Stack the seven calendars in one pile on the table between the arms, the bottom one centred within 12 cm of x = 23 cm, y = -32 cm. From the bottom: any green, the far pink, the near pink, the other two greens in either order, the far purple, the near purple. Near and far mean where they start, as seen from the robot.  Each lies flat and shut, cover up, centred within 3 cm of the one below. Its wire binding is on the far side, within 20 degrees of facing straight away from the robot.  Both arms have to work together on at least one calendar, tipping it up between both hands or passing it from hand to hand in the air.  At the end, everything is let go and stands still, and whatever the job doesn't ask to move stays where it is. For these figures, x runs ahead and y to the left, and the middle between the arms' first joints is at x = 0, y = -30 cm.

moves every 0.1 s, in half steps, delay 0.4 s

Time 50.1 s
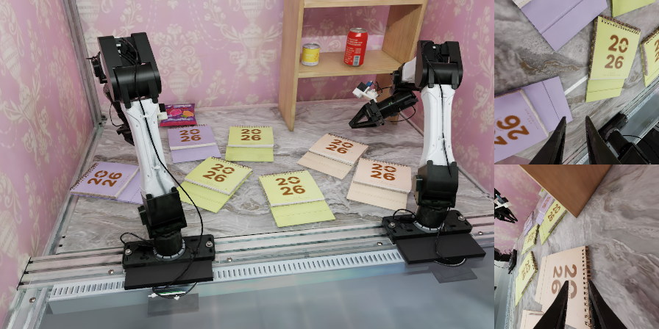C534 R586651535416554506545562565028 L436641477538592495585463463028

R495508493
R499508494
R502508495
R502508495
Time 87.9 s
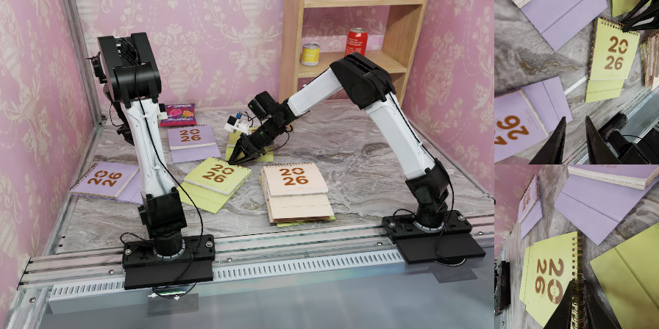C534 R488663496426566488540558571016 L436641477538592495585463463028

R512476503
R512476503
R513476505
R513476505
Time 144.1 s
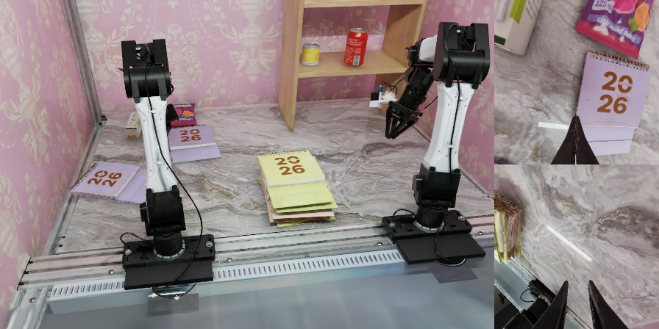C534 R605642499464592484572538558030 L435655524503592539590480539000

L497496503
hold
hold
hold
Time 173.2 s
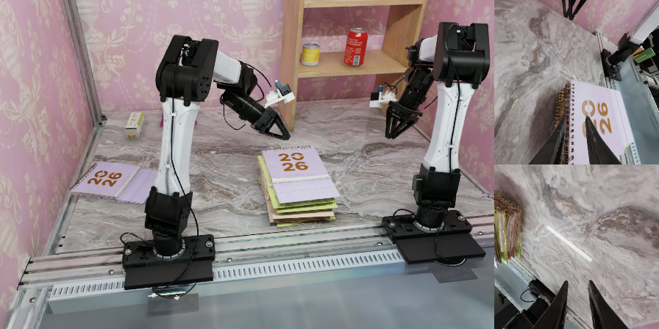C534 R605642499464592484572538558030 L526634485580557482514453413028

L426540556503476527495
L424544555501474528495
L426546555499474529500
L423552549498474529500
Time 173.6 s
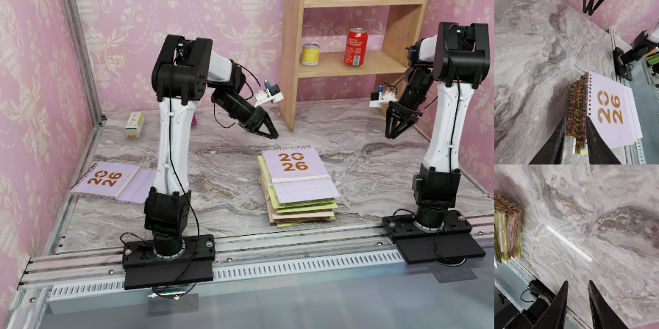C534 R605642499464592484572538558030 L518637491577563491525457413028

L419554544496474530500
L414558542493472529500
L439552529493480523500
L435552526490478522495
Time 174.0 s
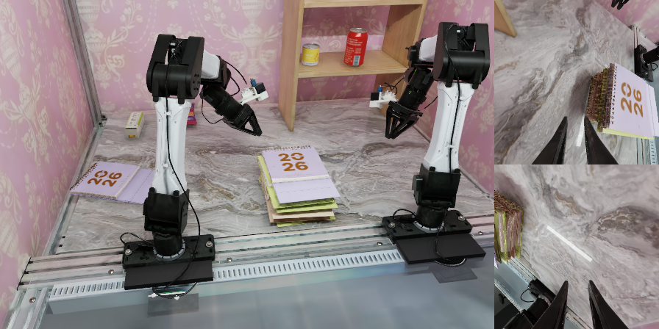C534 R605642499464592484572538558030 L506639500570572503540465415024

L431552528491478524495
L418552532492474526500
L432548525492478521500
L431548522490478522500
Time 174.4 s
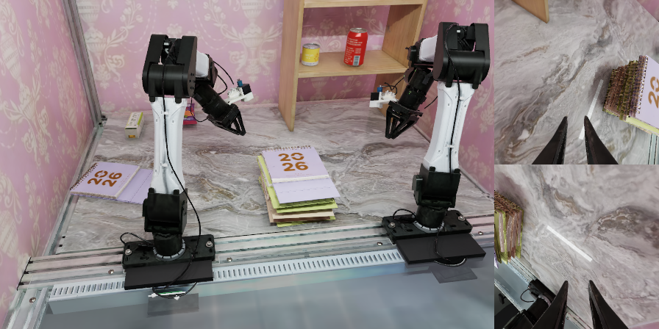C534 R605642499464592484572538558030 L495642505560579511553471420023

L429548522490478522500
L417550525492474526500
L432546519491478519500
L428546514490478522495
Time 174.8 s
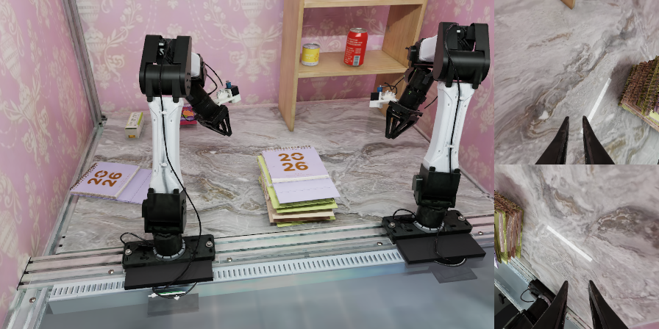C534 R605642499464592484572538558030 L484645509551584517563477426020

L424546511490476522495
L409546512489474525500
L424542507489476520500
L424542507489476520500
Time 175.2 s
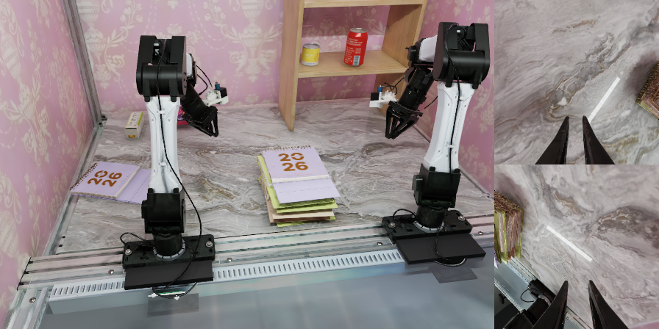C534 R605642499464592484572538558030 L475647512542588521571482432020

L421544504489476520500
L410546505488474523500
L424542505489478520500
L422540502489476520495
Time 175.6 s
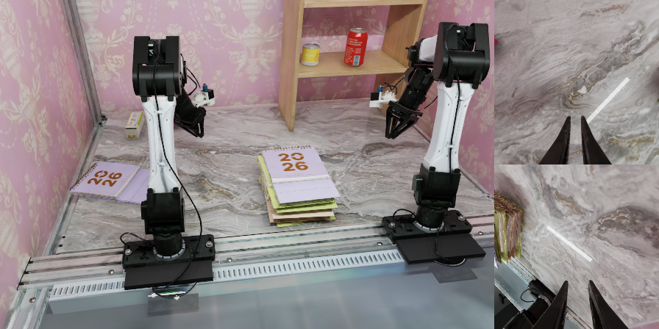C534 R605642499464592484572538558030 L463649514532592524579488439015

L420540498488476523495
L409540496488472523500
L424540496489476520500
L421538489487476521500
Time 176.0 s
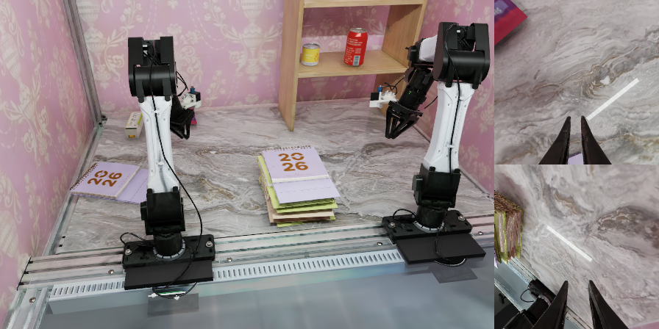C534 R605642499464592484572538558030 L452651515521594525585495447015

L419536485487476521500
L407536482486472524500
L423534484488476518500
L420534483487476519500
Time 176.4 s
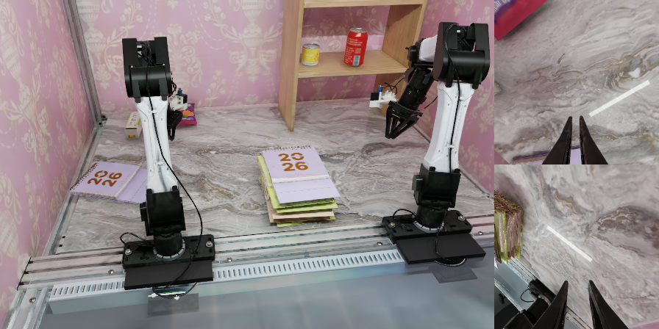C534 R605642499464592484572538558030 L439652514509597525590502457011

L419534481487476519500
L408534479485472522500
L423534479487476519500
L423532475487476519500
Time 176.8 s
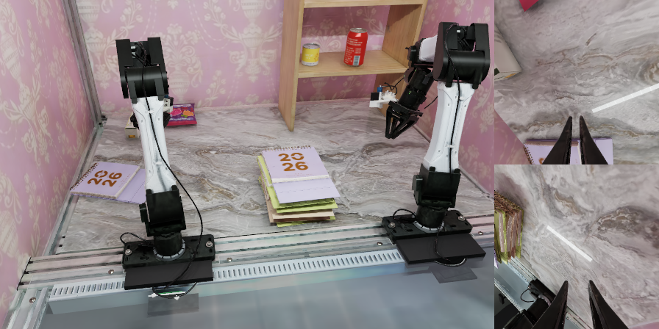C534 R605642499464592484572538558030 L427653512498597523594510466011

L424530470485476522500
L413530466485472522500
L426530471487476519500
L424528466487474519495
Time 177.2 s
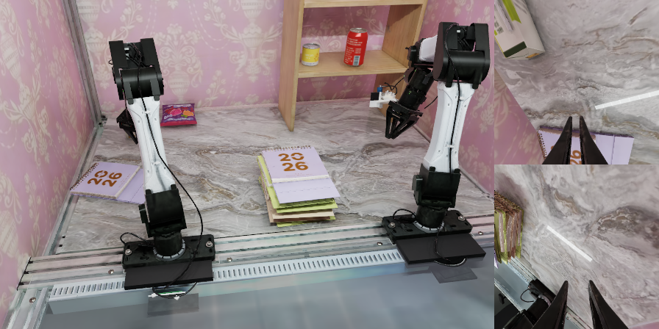C534 R605642499464592484572538558030 L417654510489597519595516474011

L424526461485474520495
L415524456484472522500
L431524463487476519500
L436526463486478517500
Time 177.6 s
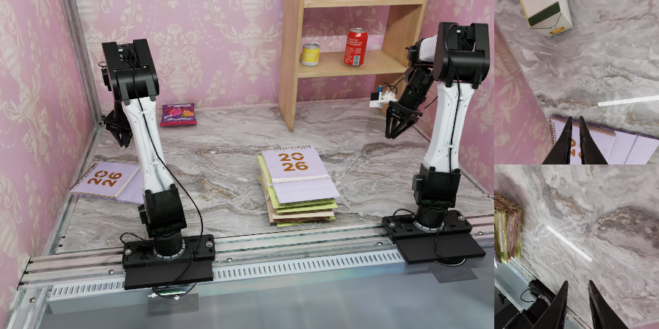C534 R605642499464592484572538558030 L405654506478597514596524483009

L444526468486480517500
L444526468487480515500
L445526470487480515500
L459526476490484511500
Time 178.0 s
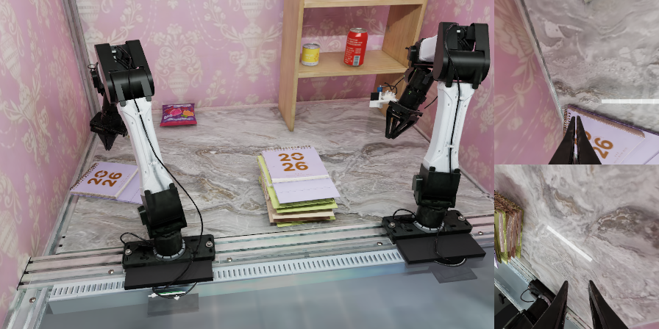C534 R605642499464592484572538558030 L395653501469595508595531492003

L465524480490486511496
L473526483491486508500
L471526484491486508500
L470526482491486508500
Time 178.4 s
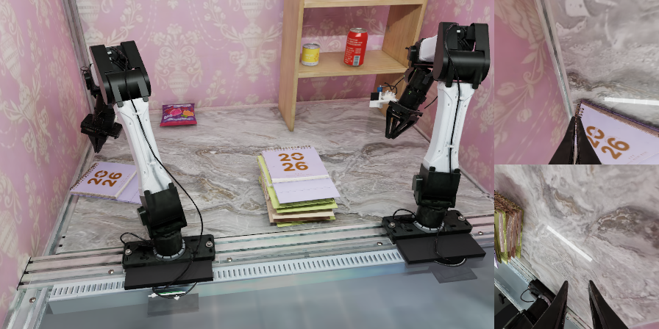C534 R605642499464592484572538558030 L388653497464593503593536496003

L472526482491488508500
L472526482491488508500
L473528483491488508500
L478528485490488507500
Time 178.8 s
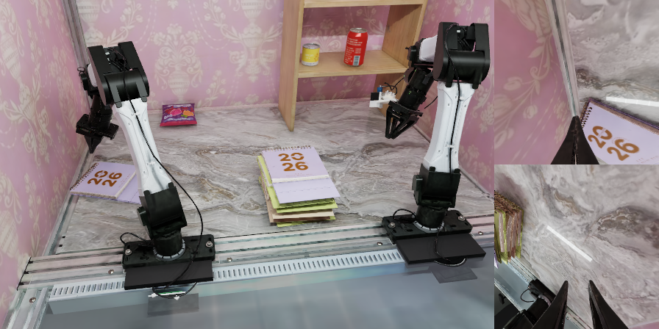C534 R605642499464592484572538558030 L385653496461592501592539499000

L484528488492490506500
L487528490493492505500
L490526491493492503500
L492528491493492503500
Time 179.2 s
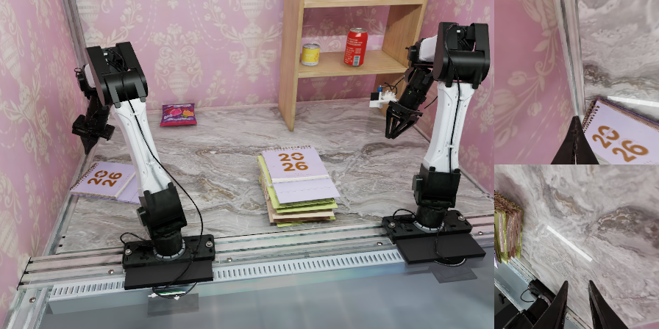C534 R605642499464592484572538558030 L382653494459591499591541501000

L491528489493492503500
L492524492493494503500
L495516493496496502500
L497506497
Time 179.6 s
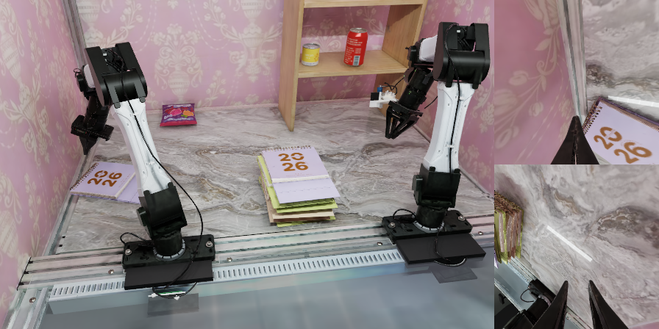C534 R605642499464592484572538558030 L381653494459591498591541501000

hold
hold
hold
hold
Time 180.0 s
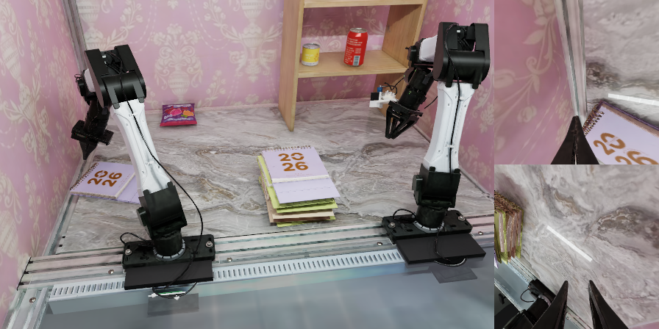C534 R605642499464592484572538558030 L380656493458591494591542502000

L494504496
L488512488
L490524487
L495530489
L502530499
L504528505
L506530504
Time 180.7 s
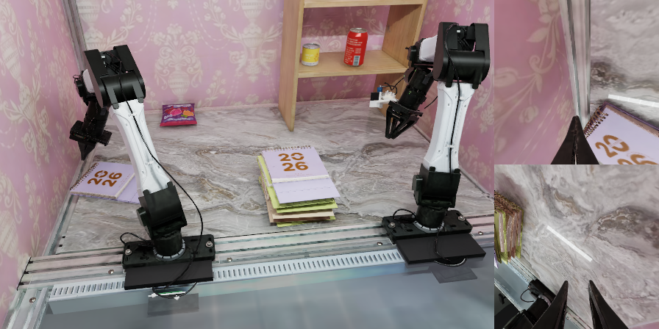C534 R605642499464592484572538558030 L379657492457590494590543504000

L507528501497504497500
L507528501497504497500
L507526501497506499500
L507526501
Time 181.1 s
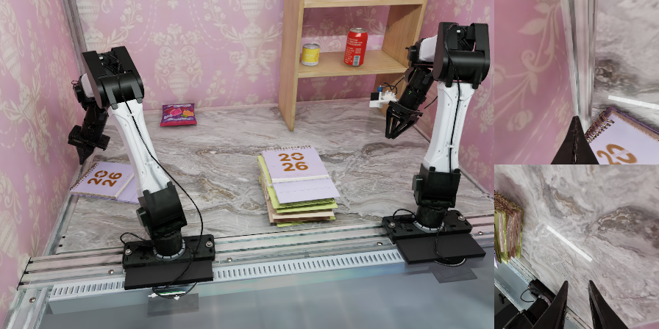C534 R605642499464592484572538558030 L378660491457590494590544505000

L508522499497506499500
L507516501497506497500
L507512501497504497500
L507512501497504497500
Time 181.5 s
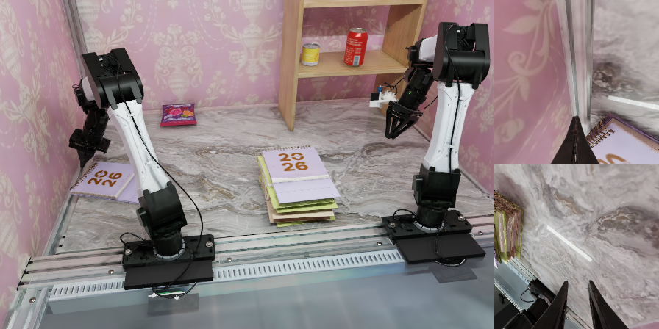C534 R605642499464592484572538558030 L378662491457590494590543505000

L507510501497506497500
L507506501497506499500
L507506501
L504506500
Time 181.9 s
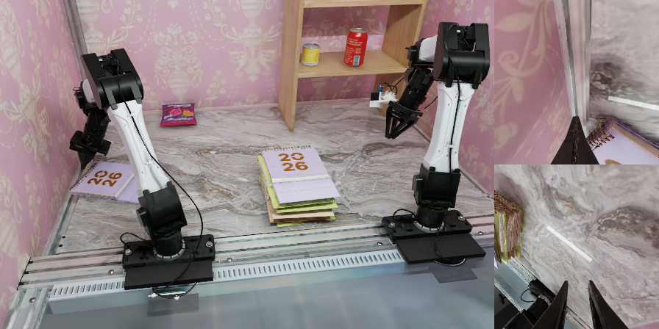C534 R605642499464592484572538558030 L378664491457590494590543505000

L504506498
L503504497
L502504499
hold
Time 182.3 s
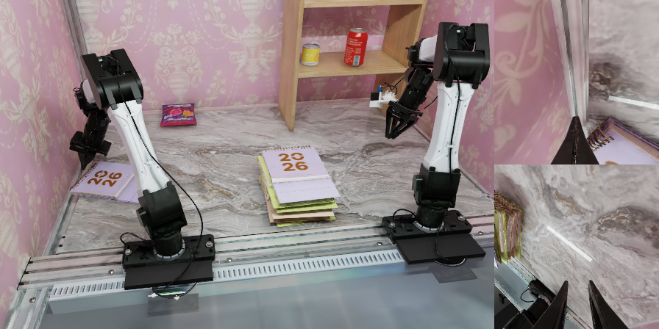C534 R605642499464592484572538558030 L378664491457590494590543504000

hold
hold
L520496496498496486500
L540492491494494472500
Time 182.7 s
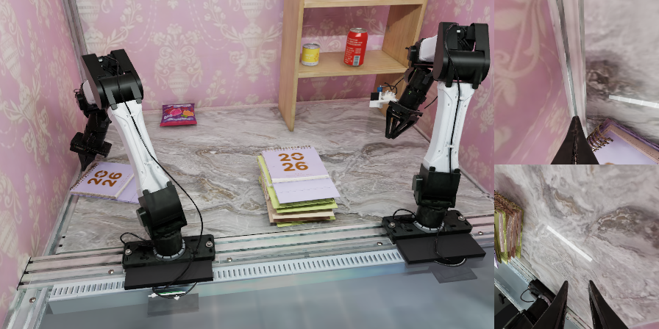C534 R605642499464592484572538558030 L378665490457590494590543503000

L561490490494494461500
L577488486493492455500
L590492480491490456500
L599494476489490455500
L605498476490492458500
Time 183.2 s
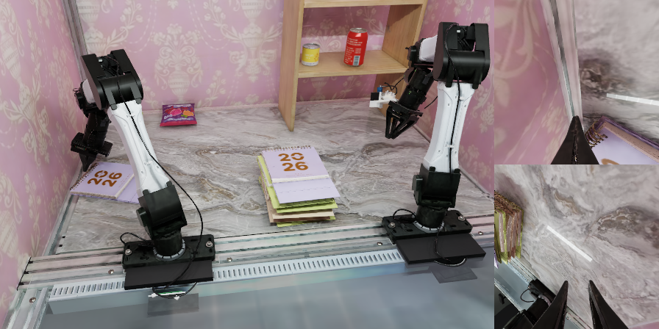C534 R605642499464592484572538558030 L380665490462592492592538503000

L608498477491492465500
L605496476495492474500
L606490473496492480500
L609488470497494484500
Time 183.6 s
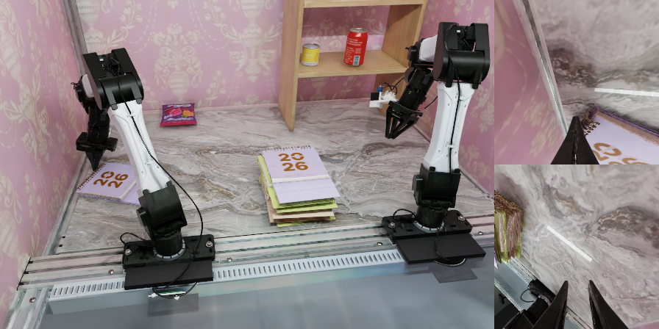C534 R605642499464592484572538558030 L389664489478597489597523504000

L604488474498494486500
L599488476500494489500
L594488480500492491500
L591490479500492491500
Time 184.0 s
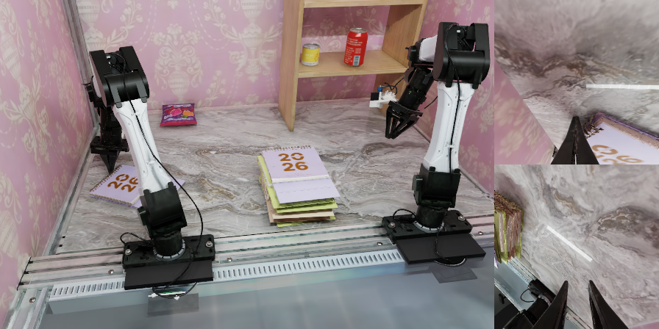C534 R605642499464592484572538558030 L401665487486598486599515505000

L590490480503492492500
L590490480503492492500
L591490479501492493500
L585490480500492491500
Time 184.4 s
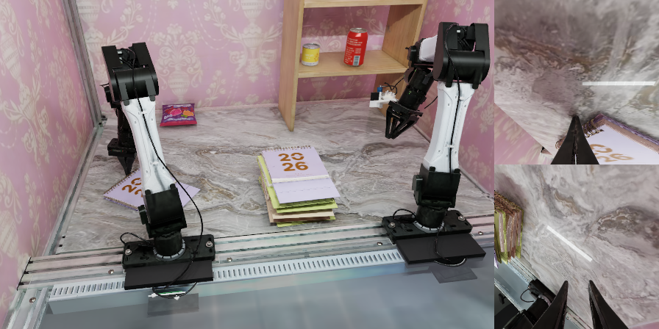C534 R605642499464592484572538558030 L414665484487598485599513503000

L577490481500490491500
L554490483500490491500
L536490487500490491500
L504476494500492491500
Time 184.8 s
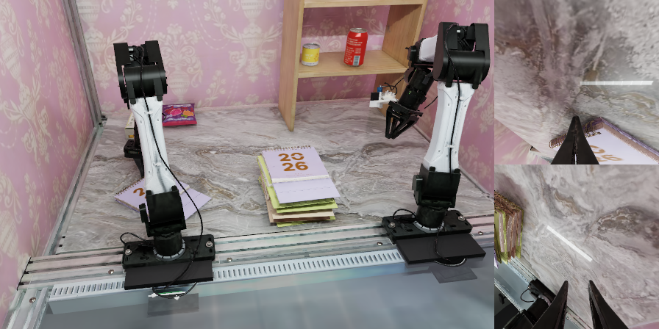C534 R605642499464592484572538558030 L426665482487598485599514503000

L479464498500494491500
L482442499500494491500
L487424499500496496500
L500424496
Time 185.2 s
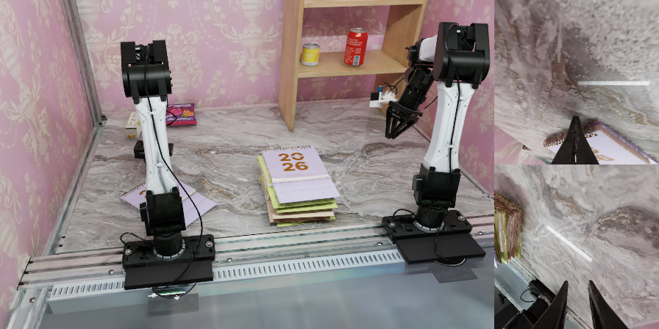C534 R605642499464592484572538558030 L432665481487598486599513504000

L506426489
L507432486502508490514
L507438486508512483506
L509450485515520474505
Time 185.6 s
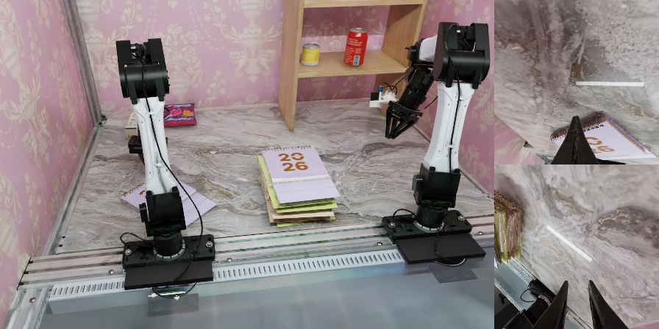C534 R605642499464592484572538558030 L429660482490599486599511508000

L506460484520524467500
L511472480522530462506
L515480485526534460505
L516484493528536459506
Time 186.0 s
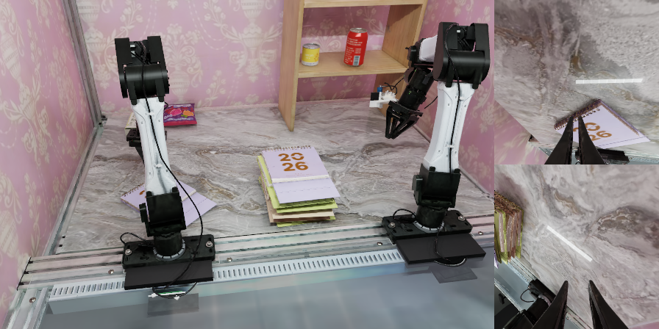C534 R605642499464592484572538558030 L429655482493599487600507504006

L519482498532536460500
L517480499532536460506
L519480498534536459505
L519480498533538457507
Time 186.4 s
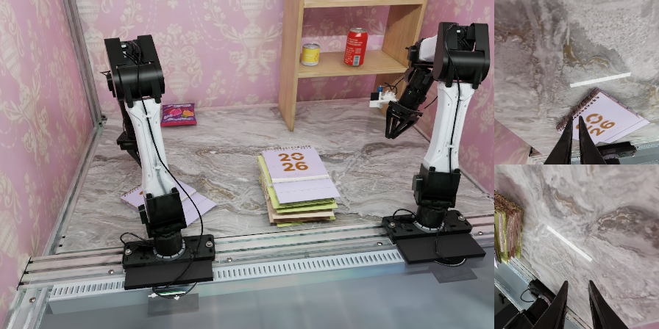C534 R605642499464592484572538558030 L428654478510599493599490493010

L522484495531538456500
L526488491528538455506
L527490488526536454500
L526484491526534456505
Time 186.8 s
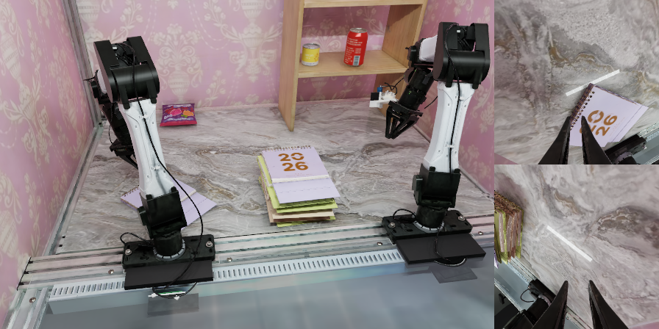C534 R605642499464592484572538558030 L428655476525597501595476479016

L524480494525530458500
L523476497523526464500
L523474497520522465500
L521472497515514474500
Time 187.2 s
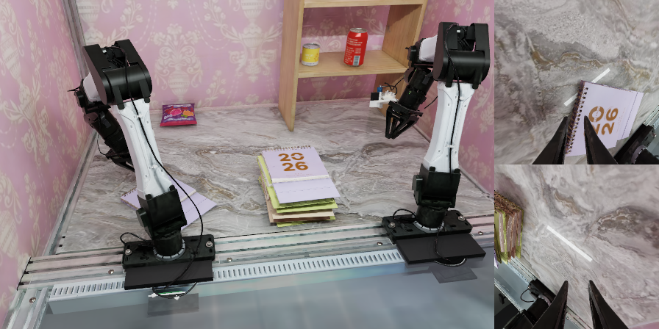C534 R605642499464592484572538558030 L428656475543590507584463461023

L519472498511508480500
L519472498506502484500
L517472499504500485500
L517474499502498486500
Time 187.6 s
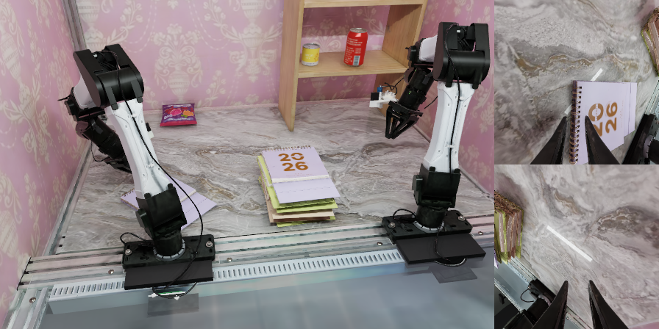C534 R605642499464592484572538558030 L428658474556582508572456446026

L515474500501498487500
L513478499500496489500
L509484500499498494500
L505490498
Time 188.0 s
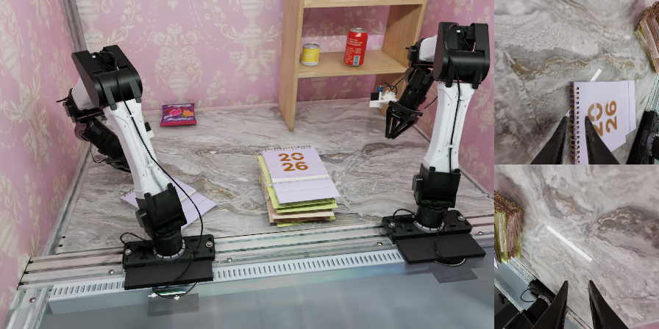C534 R605642499464592484572538558030 L429657474560580508568455441026

L502494499
hold
hold
hold
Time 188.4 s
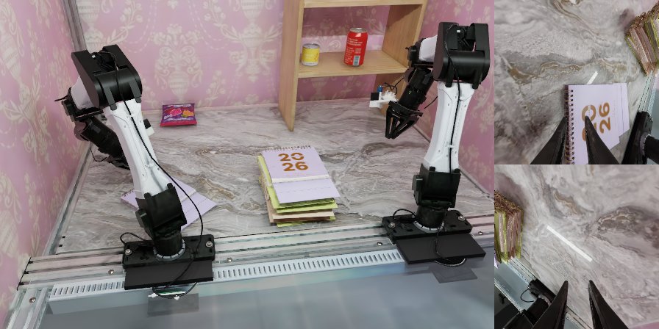C534 R605642499464592484572538558030 L431655474564577509566452442026

hold
L494506496501496502500
L492512491501494502500
L492524491501494502500
L495536493
L497542499
L499548503
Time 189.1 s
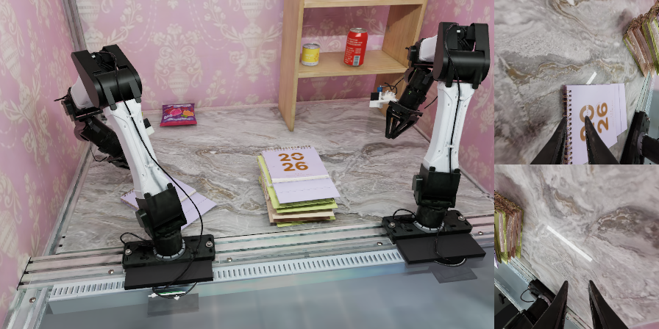C534 R605642499464592484572538558030 L431654473564576509566451442026

L500550500
L502552499499498503500
L504548498498498505500
L505542496497498508500
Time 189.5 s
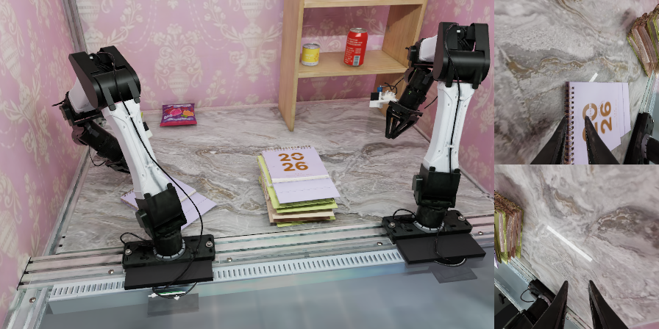C534 R605642499464592484572538558030 L430657472564576511567452443026

L507540495495498509500
L507536490495498509500
L507532490496500511500
L509536490494502511500
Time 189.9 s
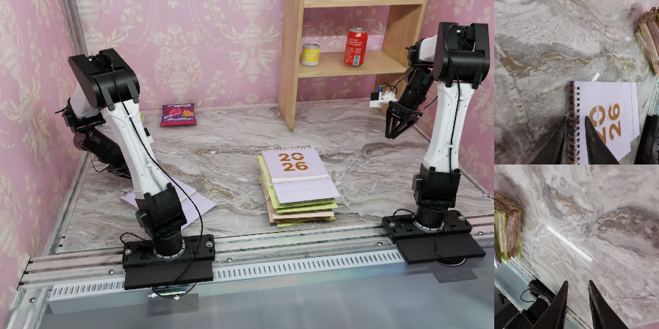C534 R605642499464592484572538558030 L430662472563577512568453443026

L506536489494502511500
L504534489491502510500
L501534488491504510493
L501534488491504508493
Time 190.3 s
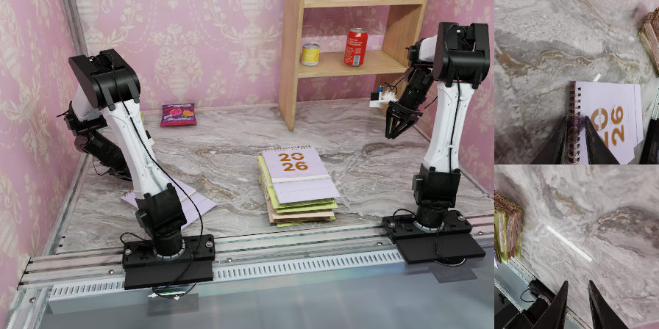C534 R605642499464592484572538558030 L431663472562577514569454444026

L501534488491504508500
L502532486491504508500
L502532486491504508500
L503532488492504508500
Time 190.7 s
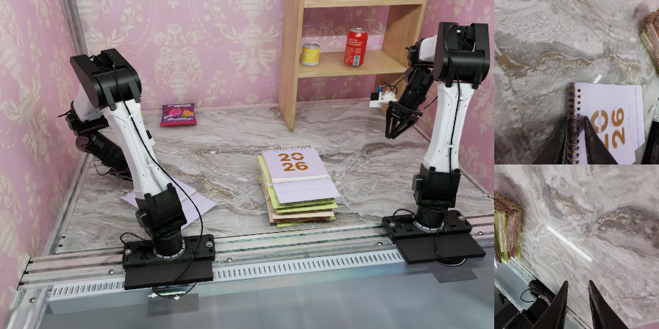C534 R605642499464592484572538558030 L431663472561578515570456444022

L503530488492504506479
L503530488492504506479
L501532487491506508484
L501532487491506508485
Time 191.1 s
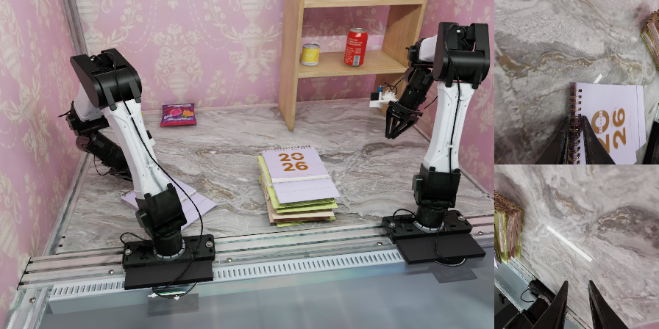C534 R605642499464592484572538558030 L431663472561578515571456444021

L501532487492506508485
L501530487492506508490
L501530487492506508490
L495518489493506503490
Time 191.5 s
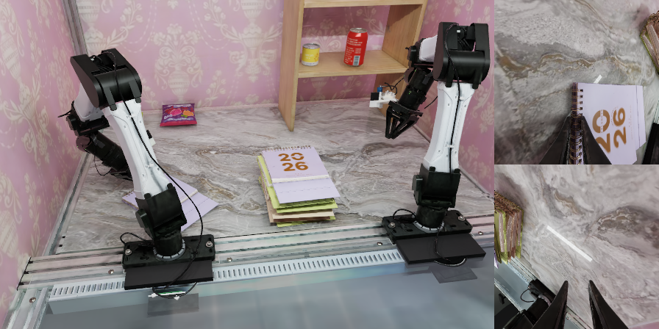C534 R605642499464592484572538558030 L431663472561578516571455445015

L490504493493506499490
L488492497494506496490
L486482498495506493490
L488484497497504497490
L493486494
L501486493495500493490
L503486492495498493490
L503486492495498493490
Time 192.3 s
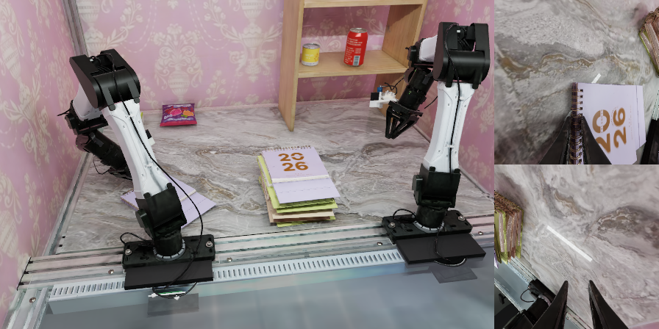C534 R605642499464592484572538558030 L430663473562578513569455443015

L503488492497498493490
L504488494497498493490
L503490497497498493490
L504492498498498495490
